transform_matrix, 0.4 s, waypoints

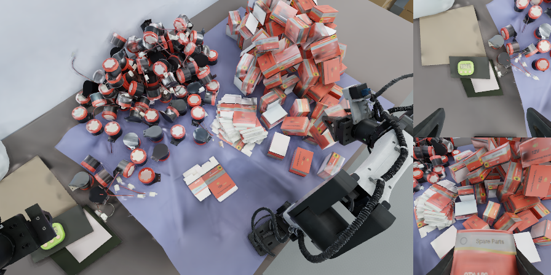R 162 -489 210, 80 -15 -58, -16 -99 3, 53. L 278 279 299, 46 1 -89, 0 -100 -2, 94. Camera 54 0 800, 37 -23 -90, -53 -85 0
right matrix: 0.575 -0.158 0.803 0.162 -0.068 -0.987 -0.145 -0.489 0.815 0.029 -0.578 0.210; gripper: 0.053
left matrix: 0.889 -0.001 0.459 0.278 -0.008 -1.000 0.013 0.279 0.459 -0.015 -0.889 0.299; gripper: 0.094

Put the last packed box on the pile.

right matrix: 0.554 -0.192 0.810 0.092 -0.109 -0.981 -0.158 -0.589 0.825 -0.001 -0.565 0.205; gripper: 0.048
left matrix: 0.888 -0.001 0.459 0.278 -0.008 -1.000 0.013 0.279 0.459 -0.015 -0.888 0.299
